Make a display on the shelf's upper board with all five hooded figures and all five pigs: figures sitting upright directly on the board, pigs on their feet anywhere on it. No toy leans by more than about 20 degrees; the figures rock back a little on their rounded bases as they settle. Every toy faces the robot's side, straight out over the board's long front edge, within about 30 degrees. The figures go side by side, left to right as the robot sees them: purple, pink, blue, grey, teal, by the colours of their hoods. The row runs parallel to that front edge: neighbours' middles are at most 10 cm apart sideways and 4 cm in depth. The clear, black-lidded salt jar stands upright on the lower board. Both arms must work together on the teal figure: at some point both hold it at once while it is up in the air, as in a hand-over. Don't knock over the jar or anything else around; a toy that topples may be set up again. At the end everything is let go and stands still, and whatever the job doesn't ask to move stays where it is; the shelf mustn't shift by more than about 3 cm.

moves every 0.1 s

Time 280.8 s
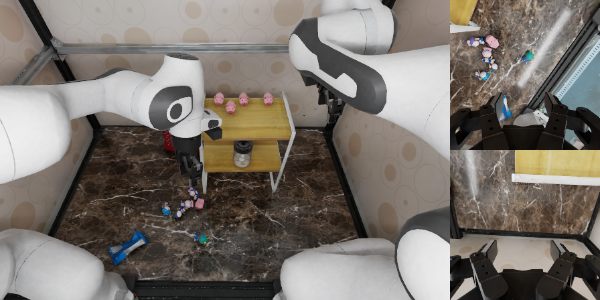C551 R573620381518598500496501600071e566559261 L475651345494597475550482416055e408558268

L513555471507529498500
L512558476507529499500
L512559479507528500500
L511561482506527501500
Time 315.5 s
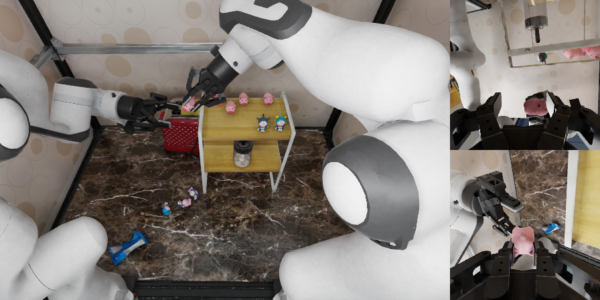C551 R477616386430568476571569486022e554557288 L463630386596505472528487595060e403559306

R548490519499497489490 L477562487512513519500
R557493523498496485490 L479565487513515521500
R562497526497494481490 L481565485514516524500
R562497526496494479490 L482563485514517524500
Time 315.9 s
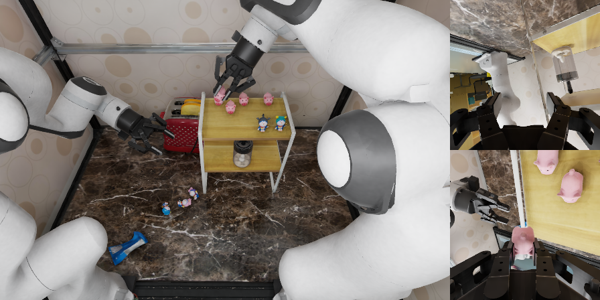C551 R501614396449581471586551489022e555559298 L454657379580541457554481582060e401560310

R562502526494493475490 L481565485513518525500
R562505526492493472490 L481566484512519525500
R553516523490492473490 L484566483510519525500
R543525520490493477490 L485565481509519524500
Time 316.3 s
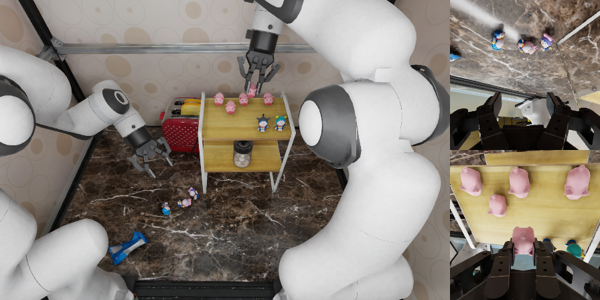C551 R524620405484588456599515495022e555566317 L446684372545573449579493560060e403561313

R525531510493495483490 L489564479507517522500
R513529504496496487490 L492562478506516520500e507508520
R505512498498498494490 L497549480504512514500e508508519
R503502499 L501537484503508510500
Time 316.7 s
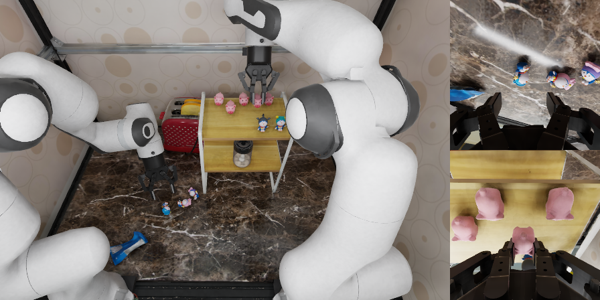C551 R528630407500587450600500500022e553571326 L445706363514585449590510542060e406564319

R504496500 L498517494501503504500
R503496498 L496506499
R501498497 L498500502
R502498498
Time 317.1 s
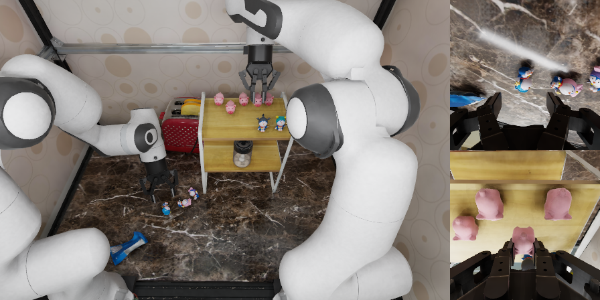C551 R528630407499587450600501499022e553571326 L444709362512585449591512541060e406565321

R503498498
R503498498
R503498498
R503497498
R503497498
R502498498
R501499498
R501499498
R501498499
R501498499
R501498499
R501498499
R501498499
R501498499
R501499498
R501499498
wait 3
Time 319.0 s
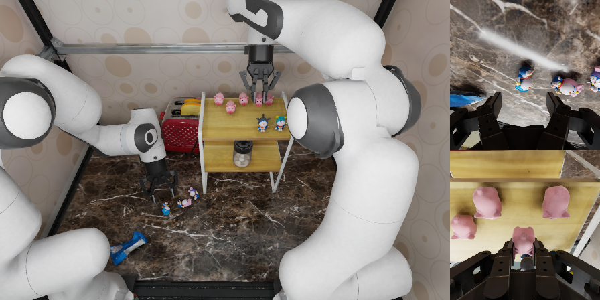C551 R529629407499587450600501499022e553571326 L444709362512585449591512541060e406565321

hold
hold
hold
hold
R500507500499499500490 L501508497500500500485
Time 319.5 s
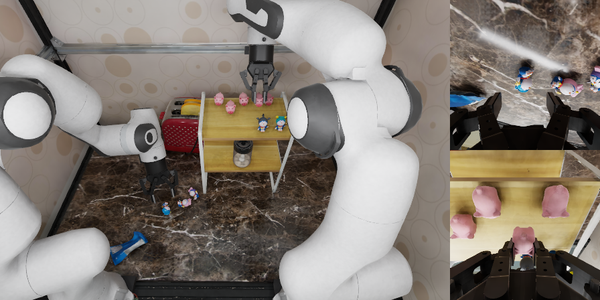C551 R529629407499586450600501499022e553571326 L444709362512585449591512541058e406565322

R500515499497499500490 L501516493499500500485
R499519500 L501522489499500500488
R499517502 L501521489
R500506501 L501516491
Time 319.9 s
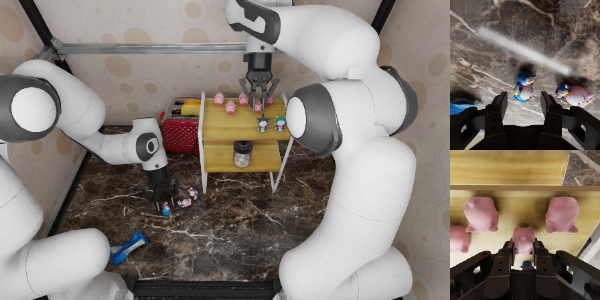C551 R529636406499585447600501500022e553572327 L445717358513584448591512541045e405568326

L502513492
L500507496
L499503499
hold
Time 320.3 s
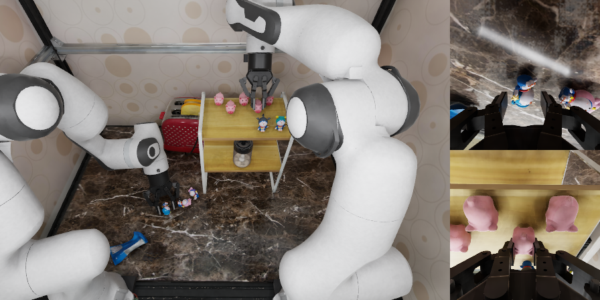C551 R529636406499585448600501500022e553572327 L445720356512585448590512541045e404569328

hold
hold
R500500501500499499531 L499499500501501501460
R500500501500499499531 L499499500501501501460
R500500500500500500531 L500499500500500500460
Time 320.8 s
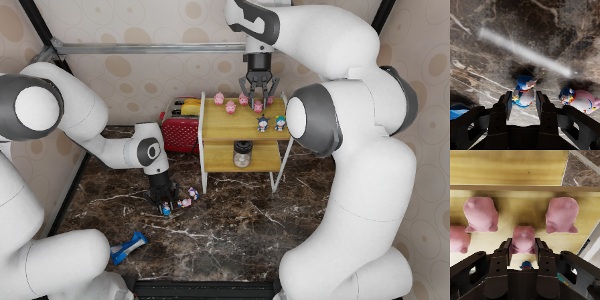C551 R529636407500585448600500501035e553572327 L445719356511585449591512540030e405569328

R500499499500500500522 L500500499500500500468
R500499499500500500513 L500500499500500500473
L500500499500500500473
R500489505 L500485499500500500473
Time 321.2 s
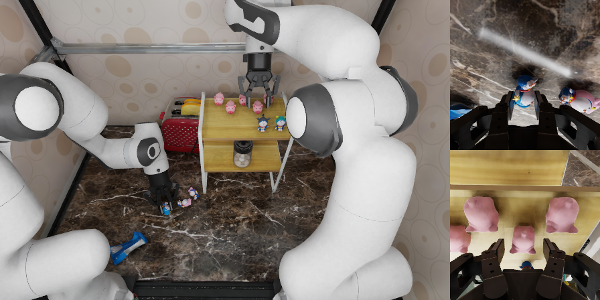C551 R529635407500585448600500501052e553572327 L445719356511585449591512540027e405568326

R500479511 L500469499
R499474508501501502500 L502446500499495498490
R497477500501502504500 L504436500498490496490
R493478482504503511500 L508433500498488495490
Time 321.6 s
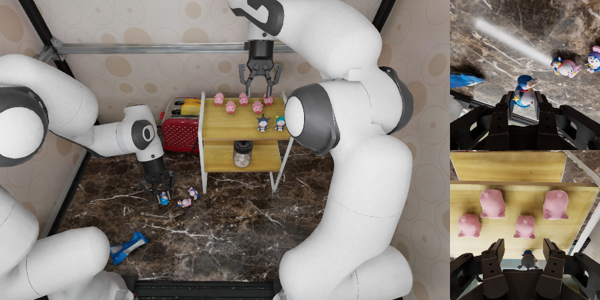C551 R528626408495586450600505500052e554572326 L446698357519584449587510549027e410560308

R492475471507504516500 L512434501498488495490
R491474460511506523500 L519434503497487494490
R489475457512506528500 L519435505496485494490
R484476455511509532500 L519436506496484493490
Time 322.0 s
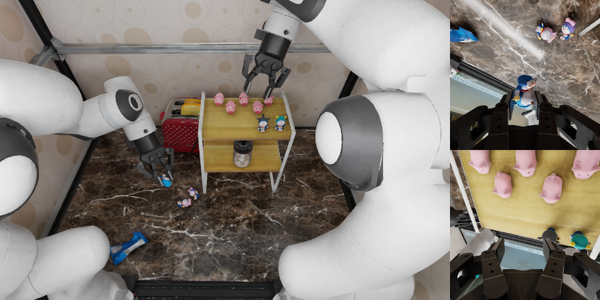C551 R523614393462586465592539495052e557559299 L454670359536580452575506566027e417557288

R482476453509510533500 L522437505496483493490
R472488459507509530500 L525437504494478491490
R466500465506509526500 L525437505493474489490
R465514480504507519500 L526439507492471486490
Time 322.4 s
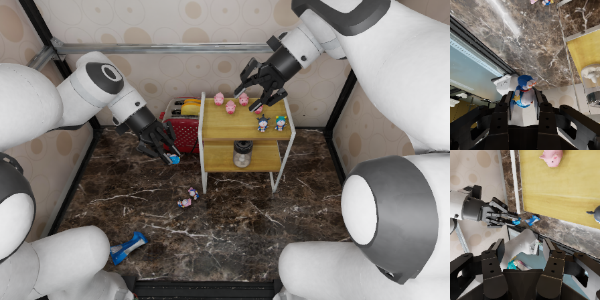C551 R512610378428566480569572491052e557556273 L464644362561569462549505587027e420558275

R470517489504506515500 L528440507491469484490e505507461
R484509498502503508500 L535444510491470482490e504508464
R495502500501502503500 L539448513492472481490
R501496501 L548465522493476481490
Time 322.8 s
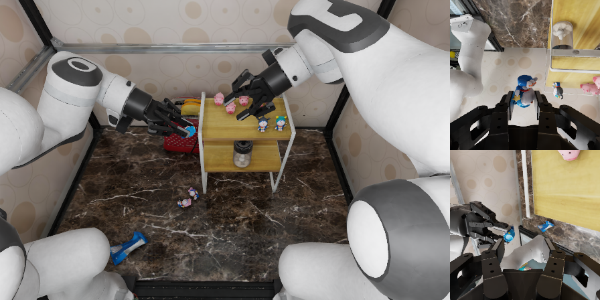C551 R506613376421559486561579491052e556557267 L478620368588546486511510599027e422561262

R501497500 L553479527494479482490
L547498522495486487490
L538503515496491490490
L517503506498496495490
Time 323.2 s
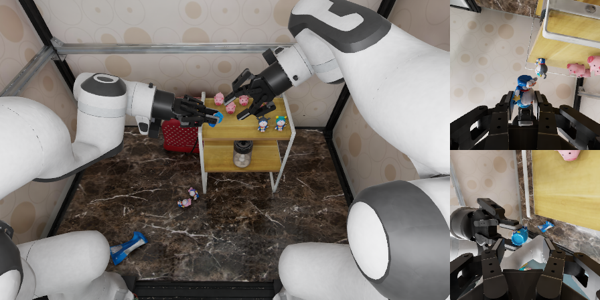C551 R506613376421559486561579491052e556557267 L496618375596529500495517598027e422561261

L505502503
L498499500
hold
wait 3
R492504498498500499492
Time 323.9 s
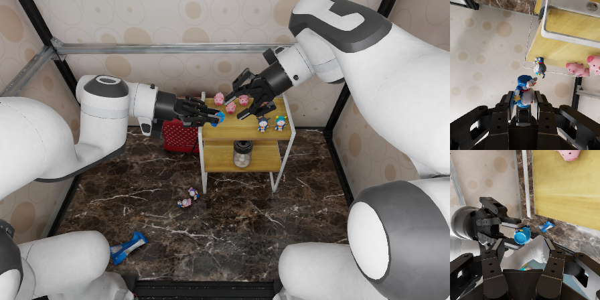C551 R506613376421559486561579490051e556557267 L496618375596528501494517598027e422561262

R485508496497500498492
R481512497498500498494
R483512499
R488510499
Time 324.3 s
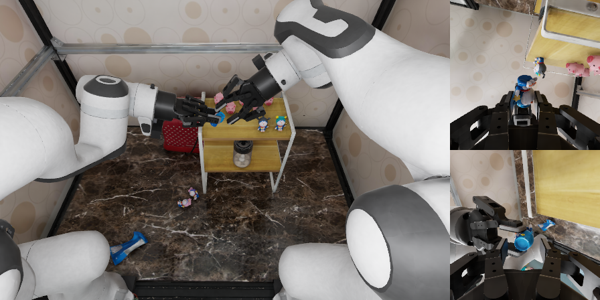C551 R499617375422560484562578488044e556557267 L496618375596528501494517598027e422561262

R489509499
R491508499
R492508499
R495505500
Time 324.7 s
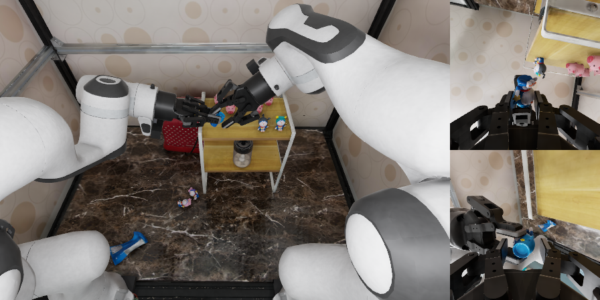C551 R496619374422560484562578488044e555557267 L496618375596528501494517598027e422561262

R498502501
hold
hold
R500501501500499500460
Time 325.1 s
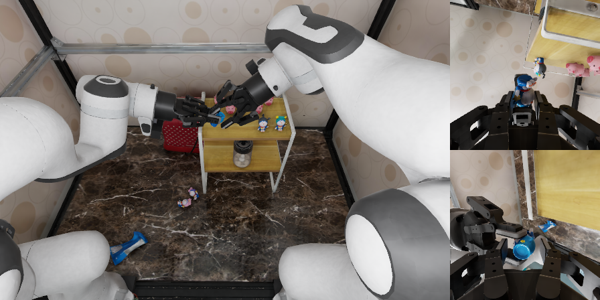C551 R495620374422560484562578488042e555557267 L496618375596528501494517598027e422561262

R500501501499499500460
R500500500499500499460
R500500500500500499469
R500499499500500499474
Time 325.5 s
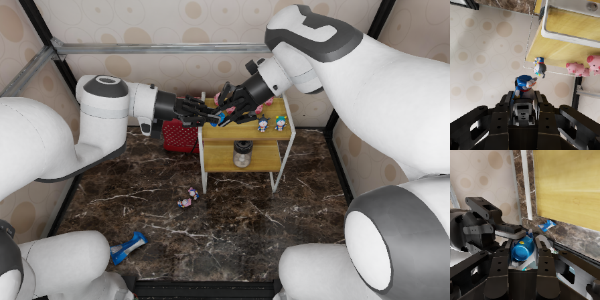C551 R495620374422560483562577488026e555557268 L496618375596528501494517598027e422561262

R500500500500500500474
R500500500500500500474
hold
L500501500500500500514
L500501500500500500514
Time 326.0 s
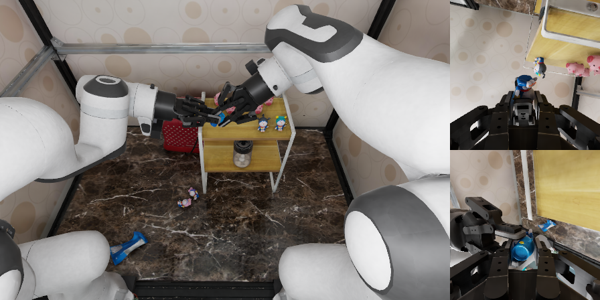C551 R495620374422560483562577488026e555557268 L496618375596528501494517598027e422561262

L500501500500500500514
L500500501500500500507
L485494500
L471490500
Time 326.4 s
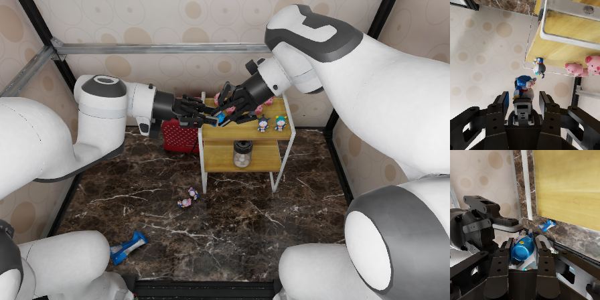C551 R495620374422560483562577488026e555557268 L495618375596529501494517598041e422561261

L450485498
R500499500 L442483496
R503495500505492498490 L449485496
R507490501509485497490 L461488496
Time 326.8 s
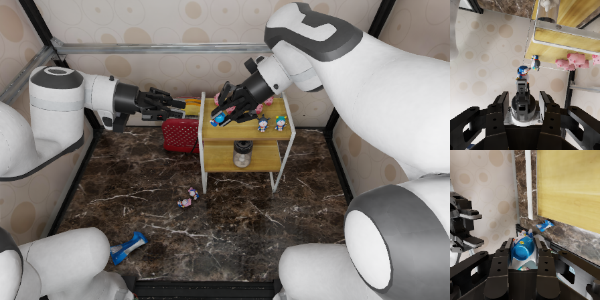C551 R496619374423561483563577493026e555557268 L473612375596528501494517598041e421562259

R512486504512476495490 L484494498
R516487507514470496490 L495497499
R518492508514466496490 L502500500
R518496509515465497490
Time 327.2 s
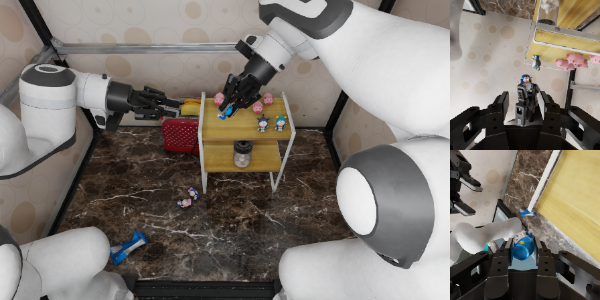C551 R502614376440572465559569541026e556556281 L469611375596529500495517598041e421562259

R517501509514465498490
R516503509514465499490
R515505509513465499490
R515506509513465499490
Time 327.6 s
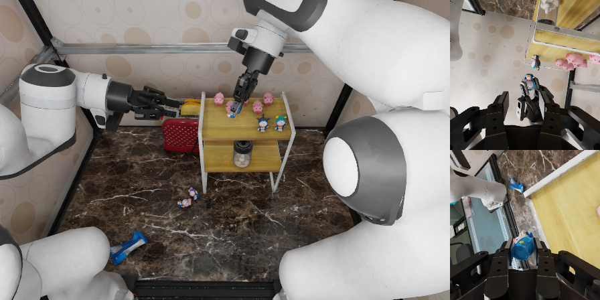C551 R509616380462581456527556579026e556557292 L469611375596529501494517598041e421562259

R514507508512464498490
R514509508512464498490
R513511508511464497490
R513512508510464496490
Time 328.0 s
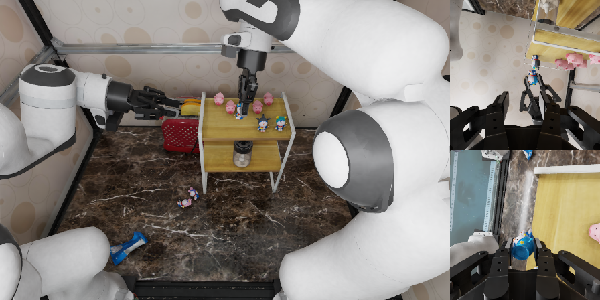C551 R514620383489589457481541589026e554558297 L469610375596528501494517598041e421562259

R511515508508465495490
R510517508506466494490
R508517506504472494490
R505515504503479495490
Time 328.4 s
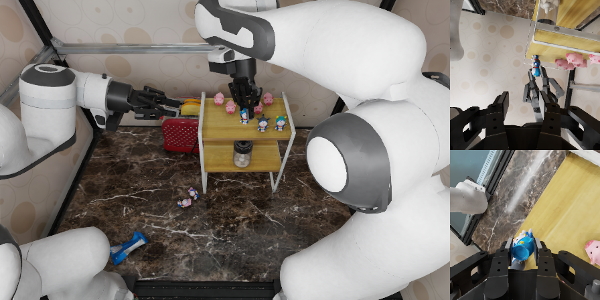C551 R517626385512592463449537577026e552559298 L469610375596528501494517598041e421562259

R503508502501490498490
R502502501
R501498501
hold
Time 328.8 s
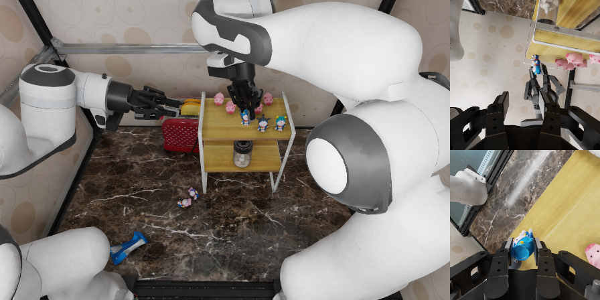C551 R518628385517592466443537573026e551559298 L469610375596528501494517598041e421562259

hold
hold
R499506500500499499490
R498511500
R499516501
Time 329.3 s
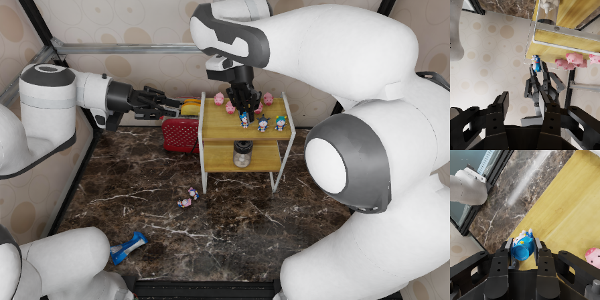C551 R517631385517592465442538572026e551559299 L469610375596528501494517598041e421562259

R500515502
R501511502
R501508501
R501504501
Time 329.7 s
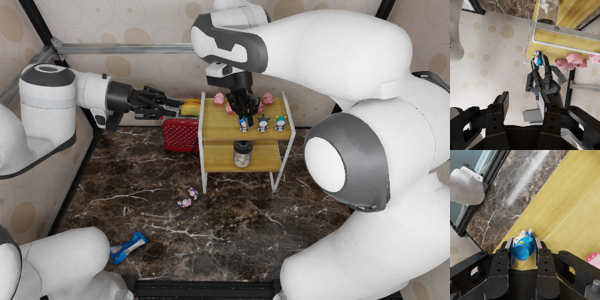C551 R517635385517592465442538572026e551559299 L469610375596528501494517598041e421562259

hold
hold
hold
R501500501501500500522
R501500500501499500522
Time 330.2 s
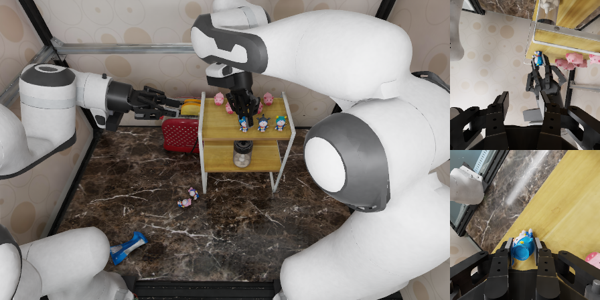C551 R517635386517592466442538572030e551559299 L469610375596528501494517598041e421562259

R501500500500500500522
R501500499500500500514
R500500500500500500505
hold
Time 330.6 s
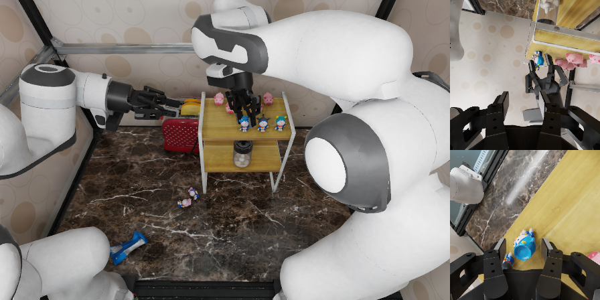C551 R517635386518592466442538572048e551559299 L469610375596528501494517598041e421562259

R498490503
R496480506
R496476506
R498481505
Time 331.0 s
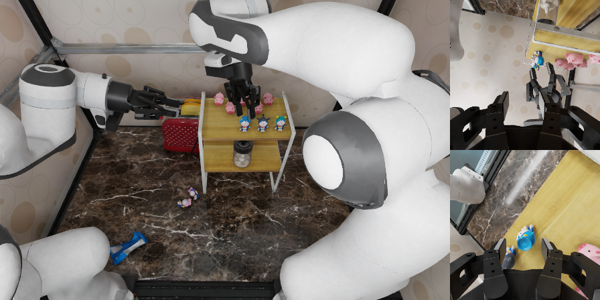C551 R516628388517593466442537572048e551559300 L469610375596528501494517598041e421562259

R504487501
R508487499
R512487496501500500500
R513487496
